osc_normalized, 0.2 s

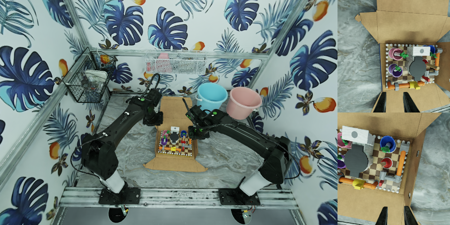R 267 -78 175, 25 10 -96, 10 -99 -7, 22. L 328 130 209, 27 -23 -93, -7 -97 22, 23. Camera -135 84 854, 64 -2 -76, 0 -100 3

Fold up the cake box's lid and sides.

[-0.054, 0.035, 0.107, -0.069, -0.063, 0.126, 0.51, 0.148, 0.023, -0.009, -0.149, 0.004, 0.010, 0.51]
